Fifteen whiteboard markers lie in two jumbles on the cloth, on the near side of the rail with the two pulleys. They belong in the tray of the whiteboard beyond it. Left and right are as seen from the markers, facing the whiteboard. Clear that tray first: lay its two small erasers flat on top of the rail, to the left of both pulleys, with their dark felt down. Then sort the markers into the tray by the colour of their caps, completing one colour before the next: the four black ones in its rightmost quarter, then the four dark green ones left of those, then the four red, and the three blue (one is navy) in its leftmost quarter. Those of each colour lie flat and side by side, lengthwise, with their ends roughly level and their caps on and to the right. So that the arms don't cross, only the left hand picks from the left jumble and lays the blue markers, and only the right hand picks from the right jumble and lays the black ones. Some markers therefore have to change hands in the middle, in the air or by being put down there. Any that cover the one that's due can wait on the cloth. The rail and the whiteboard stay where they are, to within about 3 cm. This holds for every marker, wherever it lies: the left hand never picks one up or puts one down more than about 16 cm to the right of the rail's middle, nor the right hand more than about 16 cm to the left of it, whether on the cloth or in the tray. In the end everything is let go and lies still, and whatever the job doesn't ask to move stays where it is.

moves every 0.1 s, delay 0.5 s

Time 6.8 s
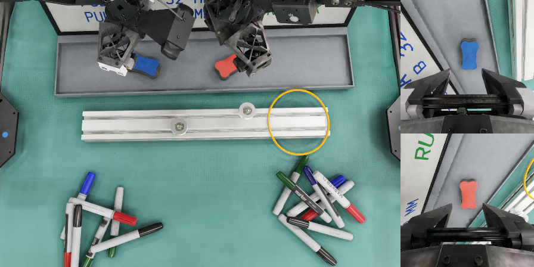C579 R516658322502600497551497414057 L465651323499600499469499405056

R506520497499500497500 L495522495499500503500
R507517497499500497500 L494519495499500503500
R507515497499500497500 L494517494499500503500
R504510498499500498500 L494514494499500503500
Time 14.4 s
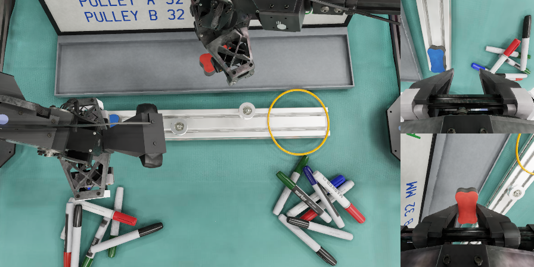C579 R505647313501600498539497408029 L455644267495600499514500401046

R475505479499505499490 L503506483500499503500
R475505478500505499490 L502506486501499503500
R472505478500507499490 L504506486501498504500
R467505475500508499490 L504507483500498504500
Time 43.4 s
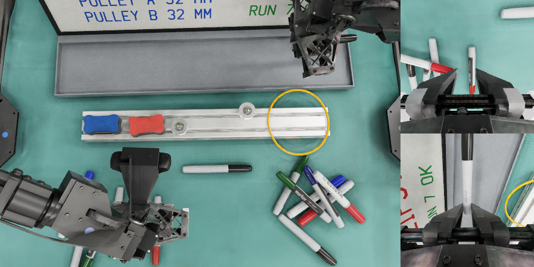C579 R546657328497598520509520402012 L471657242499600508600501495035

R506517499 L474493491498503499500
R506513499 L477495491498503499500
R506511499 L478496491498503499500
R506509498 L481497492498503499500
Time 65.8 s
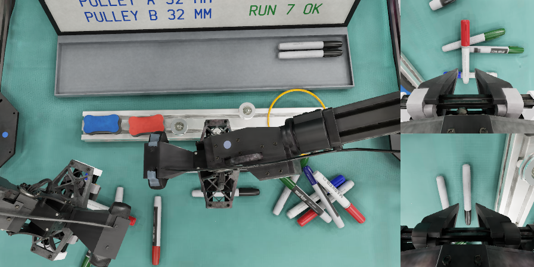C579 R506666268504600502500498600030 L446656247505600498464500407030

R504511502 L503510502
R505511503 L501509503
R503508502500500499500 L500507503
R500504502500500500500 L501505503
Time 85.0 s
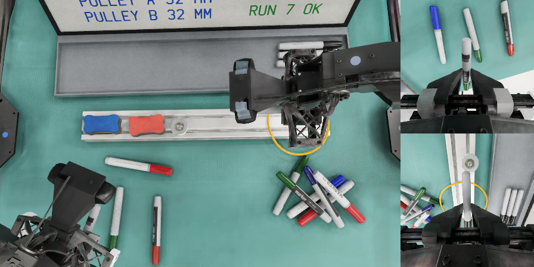C579 R539646295501600510499490600013 L449645234501600501592500462013

R520510526
R518520521501501497490
R517529518501500497490
R519536521501500496490
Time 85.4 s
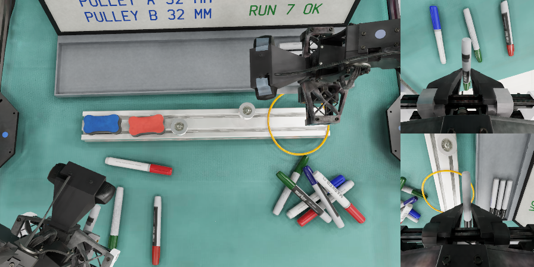C579 R546646304501599512499488599013 L449645234501600501592500462013

R516541516501500496490 L501501500500476500490
R512544509500500496490 L500501500500453500490
R508537502499499495490 L509498512499458499490
R507528500499500496490 L518496524499474499490
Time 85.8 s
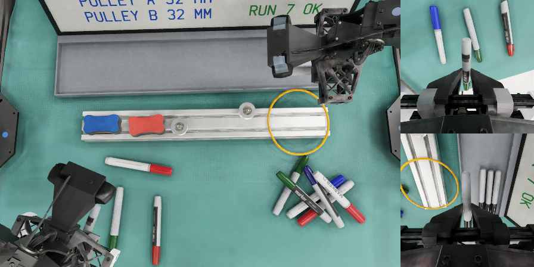C579 R552649313500599514500486599013 L449645234501600501592500462013

R507521499499500496490 L521496530499484498490
R506518499499501497490 L524498534499484498490
R506516499498501496490 L524498534498485497490
R506515499498501496490 L525499536498484497490
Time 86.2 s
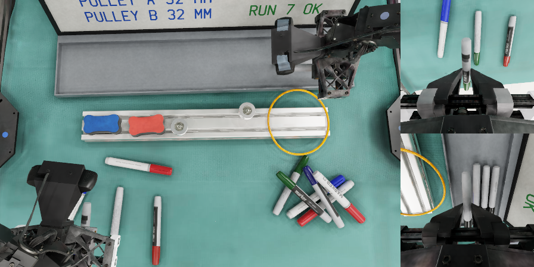C579 R555661318501599516499484599013 L450645235501600501600499503013

R506514499499500497490 L525500537498484497490
R505513499 L525501537499484498490
R506512499499500497490 L525501536499484498490
R506511499498501497490 L526502536499484498490
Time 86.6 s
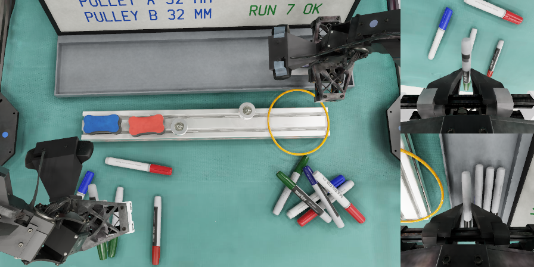C579 R556664318502599516499484599013 L458644246504600500598496522013

R506510499498501496490 L526504536499484498490
R506510498499501496490 L526504537499485498490
R503508499499500497490 L527504537499485498490
R501507499 L526505537500484498490
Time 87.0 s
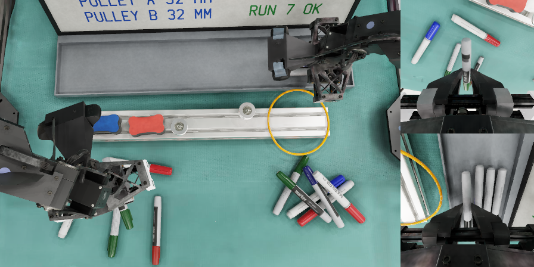C579 R555665319501599516499484599013 L465643257507600500592493537013

R499504500500500499490 L526505537500484498490
R499502500500500500514 L526505537500484498490
R498501500500500500511 L526505538500484498490
R498501500500500500508 L526504538500484497490
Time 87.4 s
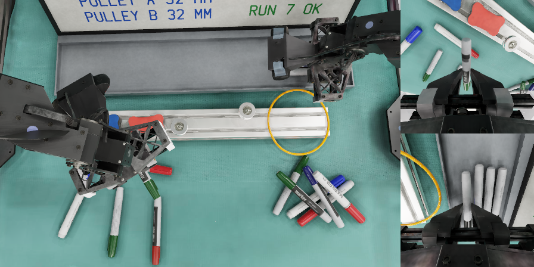C579 R556666319503599516499484599013 L475643270512599501583490556013

R498499499 L525504538500485497490
R498497500 L525504538500485498490
R498495500 L526503538501484498490
R498489498 L525503538501484498490
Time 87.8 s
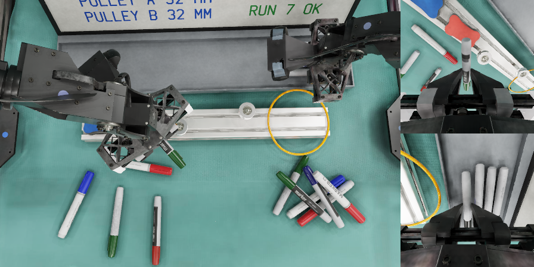C579 R556666319503599516499484599022 L483643281514599503572488569013

R497485497 L525503538501485497490
R497482497 L525503539501485497490
R497480496499496500512 L525504540501484498490
R497479495499493500512 L525503539501484498490
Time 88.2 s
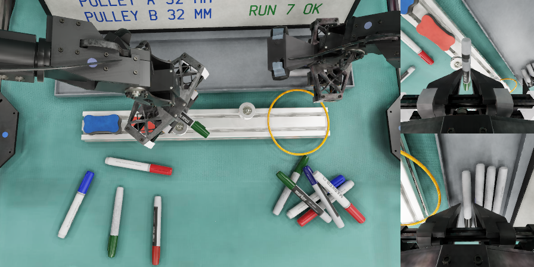C579 R556665319503599516500484599022 L492643293518598506557485581013

R497479494499491501507 L524503539501485498490
R495482492499489501513 L524505539502485498490
R495486489499487501513 L524507539502484498490
R494489488499485501508 L524508539502485498490
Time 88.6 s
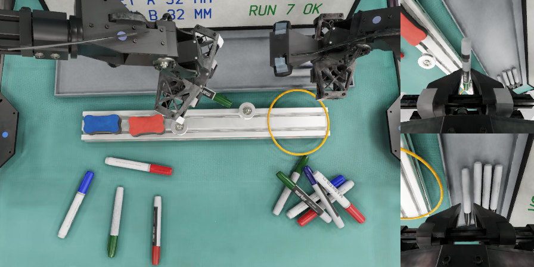C579 R556660318503599516499484599027 L501643305520597511540482590013

R494491487498485501500 L520517534502485498490
R495493485498484501500 L516526531502484499490
R495495485498485501500 L514531527502485499490
R495497481498483501500 L510535521502488500490
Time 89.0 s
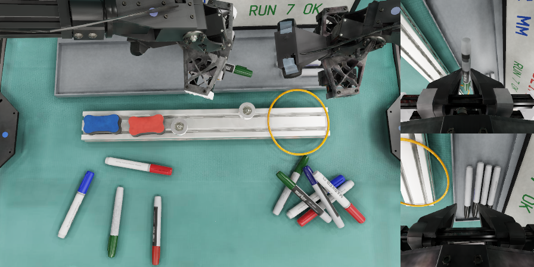C579 R555653315499599515485485598045 L510645318520596517520479596013

R495498478497480500500 L506537517502492500490
R496500475497478500500 L503531512501496501490
R496502474497478500500 L502524510
R496503473497478500500 L501516509
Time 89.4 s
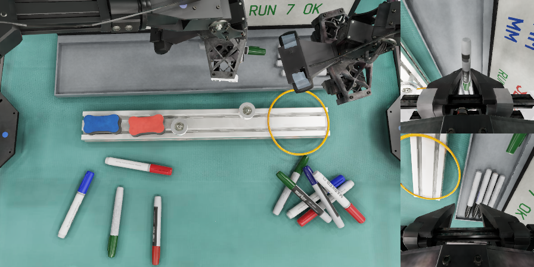C579 R554650312494599513470486594046 L515652326517596522503477597013

R496504474497478499500 L501512508
R497504474497479499500 L498512507
R497504474496479499500 L497512507
R497504474496478499500 L497511507
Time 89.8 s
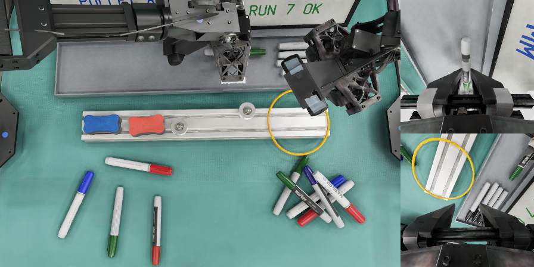C579 R551648303489599508444488582046 L518663329516596525498475597013

R497504475497478498500 L496510506
R497504474497478498500 L497506507499498500490
R496504474497478498500 L499500507500498499490
R495504474496478498500 L499498507500499499514
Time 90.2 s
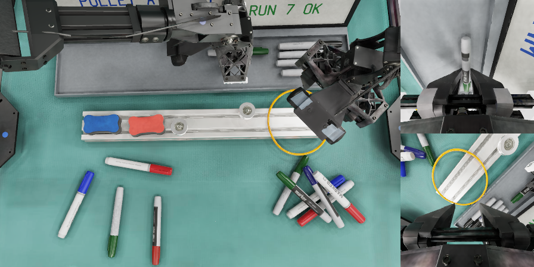C579 R550648295487599502427489567046 L519664330517595525497475597013

R494503474496478498500 L499497506500499500509
R494503474497478497500 L499494506500499499507
R494503474497479497500 L498492502
R494503473497478497500 L497482499
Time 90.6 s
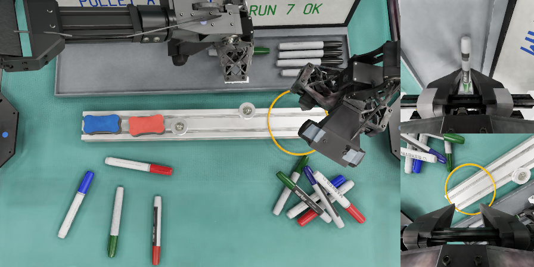C579 R549648286488599495410491542046 L519664330517595526497475597013

R495503474497478497500 L495473496
R495503474497478497500 L493460494500500499512
R496504475497479496500 L492452491500500499512
R497504482498486497500 L494463493500501499507
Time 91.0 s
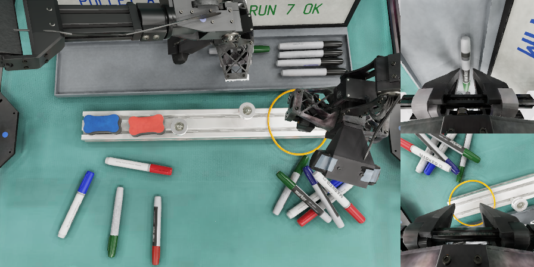C579 R547648277491599489402493517046 L519663331517595526496475597022

R497504482498486497500 L497478494
R496505479498482497500 L498489497
R496507475498478496500 L498492498
R497508474498478496500 L498492498
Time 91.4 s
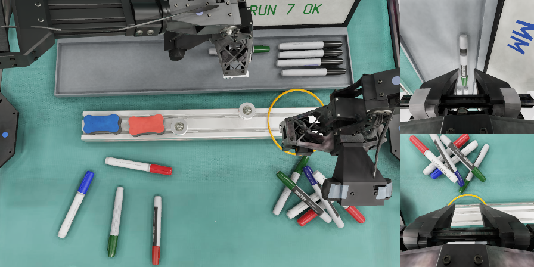C579 R546648270496599485400495494046 L517655330516595526494475597032

R498507482499486497500 L499491498
R499508484499487497500 L500493499
R499509485499486497500 L500496499
R500510485499486496500
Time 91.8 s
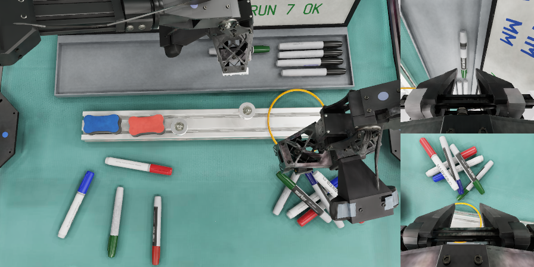C579 R546649264501598483404496473046 L517651329517595526494475597033

R500508489499491497500
R501508492499493497500
R501509493499492497500
R501511493499491497500
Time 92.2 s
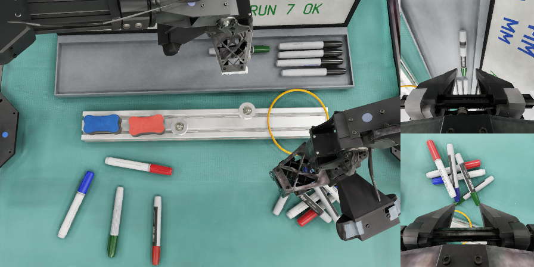C579 R545650259506598482410497456046 L516649329518595526495475597033

R501511493499491497500
R501511493499491498500
R501509493500493498500
R501506494500496498500
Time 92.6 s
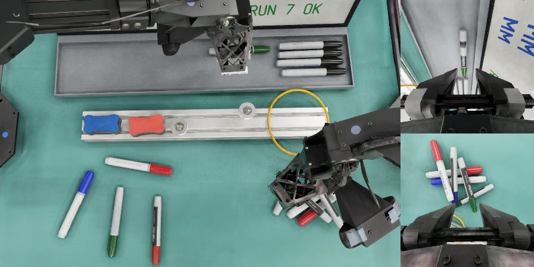C579 R546652257509598482415499447046 L516649329518595525495475597033

R501504496
R501503497
R501503498
R501503498
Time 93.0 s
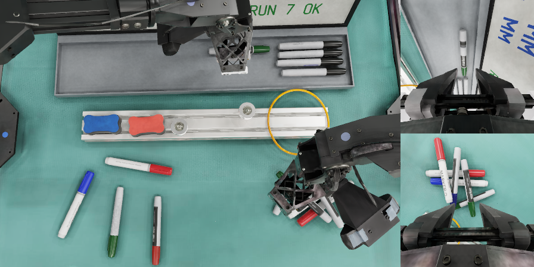C579 R546655255512598483420499440046 L516649329518595525495475597033

R500502498
R500501498
hold
hold
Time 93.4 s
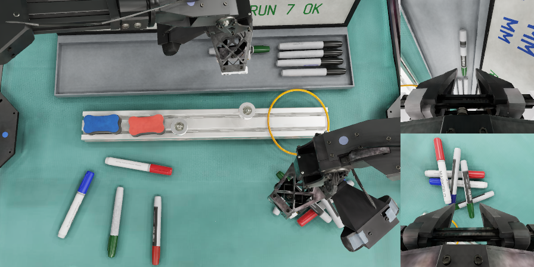C579 R546655255513598483421500439046 L516649329518595525495475597033

hold
hold
R503506499505497504483 L491497488499507500513
R506510498509493507483 L483493476498515500513
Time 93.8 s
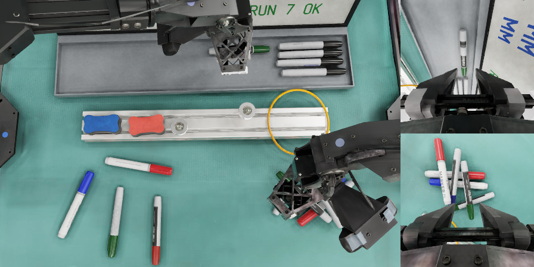C579 R546656254514598483422500438046 L516649329518595525495475597033

R507509498508494506490 L487493478498513499507
R507508498508494507500 L486495474497513500500
R506509499509494508500 L481498470497515501500
R506508498509493508500 L482498472498514500500
R505510499505495505500 L481500469497515500500
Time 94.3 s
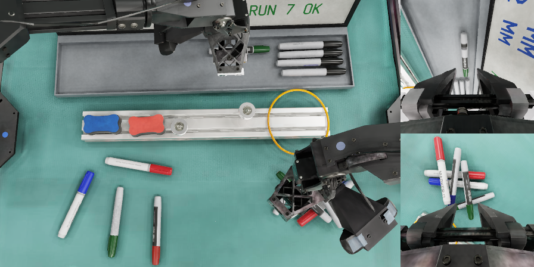C579 R546658254511599488424501435031 L513648326519595523503476597044

R503512502502498503500 L479501467497516501500
R502512504 L481502471497513501500
R503512504 L481503470498514501500
R502511504 L479504467497516502500
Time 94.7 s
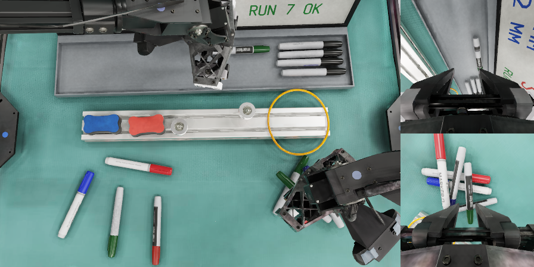C579 R548661253504600499429502429030 L508646317522596517520478595045

R503510504 L481505471497514502500
R503508504 L480505469497514502500
R504508503 L478506467498516502500
R504507503 L481505471498514502500
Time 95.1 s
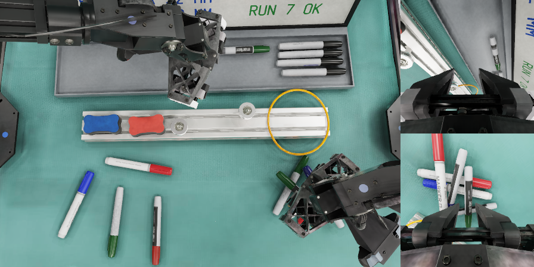C579 R548665252501600500431500427030 L500645306525596509540481590045

R503505504 L480506470498514502500
R504504504 L477506468497516503500
R503504504 L480506471498514503500
R502503503 L479506469498514503500
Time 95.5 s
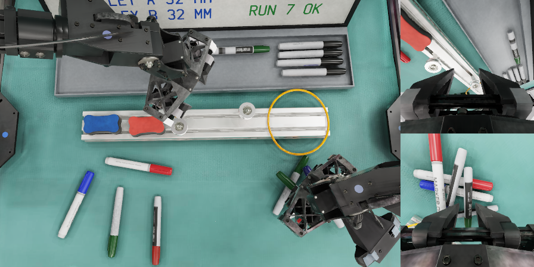C579 R548667252501600500431500427030 L494645297524597503555483582045

R500501502500502500500 L476507467498516504500
R499500501 L479507472498514504500
R498499501500501501471 L478507470498514504500
R497498501500501501471 L476508468498516504500
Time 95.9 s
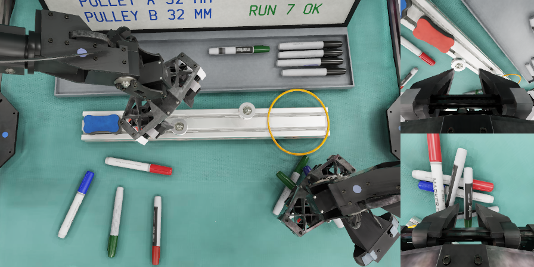C579 R548667252501600500431501428030 L487644286523597496571486569045

R497498501500501501484 L479508471498514504500
R497498501500501501489 L478508470499514505500
R497498500500501501489 L476508469499516505500
R497498500500501501489 L478507472499514504500
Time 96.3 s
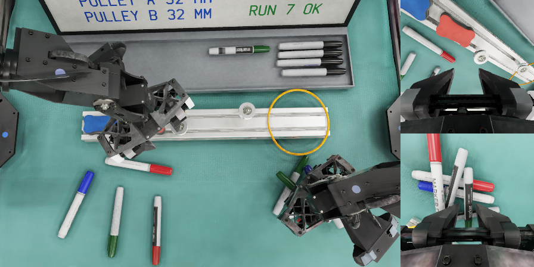C579 R548668252501600500431501428015 L480644276520598491583488555045

R497495500 L477508471499514505500
R498492501 L475508469500516505500
R498491501 L477509472500514505500
R497484500 L478512471500515505500
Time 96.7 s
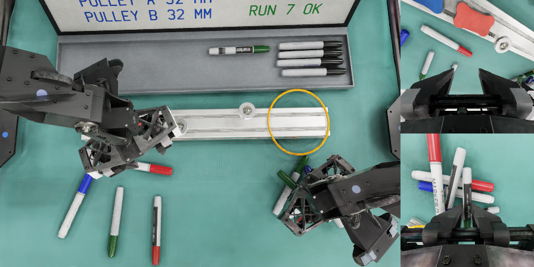C579 R548668252501600500431501428012 L474644267516598487591491540045

R496480500 L479515473500514505500
R496479500 L480516475500513505500
R497485500 L485514483500509505500
R497486500 L489518488500507505500
